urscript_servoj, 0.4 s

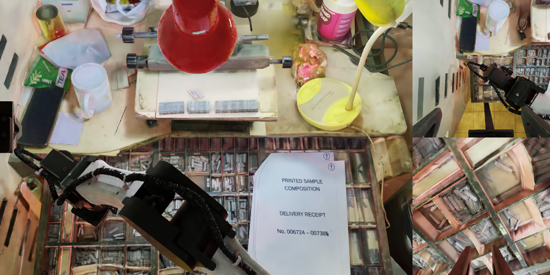R joints 56 147 107 -40 8 -5, 302 182 -76, 21 8 -97, 85 -50 14, 24. L joints 12 77 98 -85 5 11, 273 271 310, 45 0 -89, 0 -100 0, 94. Camera -36 -48 824, 49 -1 -87, -1 -100 0
servoj([0.9835, 2.5591, 1.8699, -0.6993, 0.1316, -0.0798]) # right
rq_move(189) # right
servoj([0.2078, 1.3486, 1.7137, -1.4757, 0.0906, 0.1854]) # left
rq_move(0) # left

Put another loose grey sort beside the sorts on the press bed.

servoj([0.9753, 2.6057, 1.9082, -0.7527, 0.1443, -0.1008]) # right
rq_move(190) # right
